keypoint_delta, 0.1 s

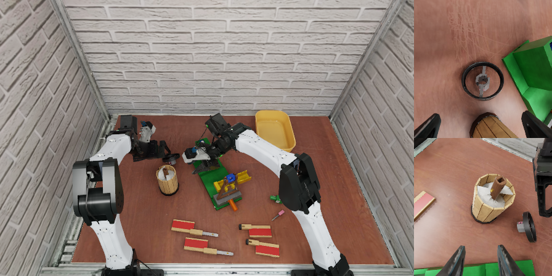R -48 766 487, -72 67 -18, -38 -16 91, 40. L -195 797 568, 42 83 37, 91 -40 -14, 92. Camera 901, 0 77 63, 100 0 0

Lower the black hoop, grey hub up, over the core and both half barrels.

R500500500501501496498499504 L497516505518484487519501504
